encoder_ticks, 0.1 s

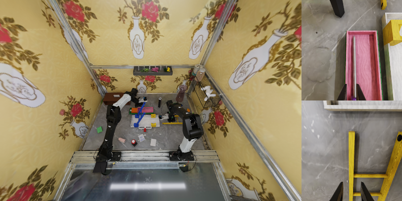R joints 12 100 68 -59 0 -78, 299 -241 71, 1 0 -100, 100 0 1, 27. L joints -19 142 127 -60 34 64, 477 39 90, 4 -60 -80, -100 -3 -3, 14. Camera -134 -53 893, 65 0 -76, 0 -100 -1
2185,3187,2826,1378,2051,1156,27,1826,3662,3497,1368,2431,2782,14

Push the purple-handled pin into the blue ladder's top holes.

2185,3187,2823,1380,2050,1157,26,1820,3678,3481,1384,2425,2769,14
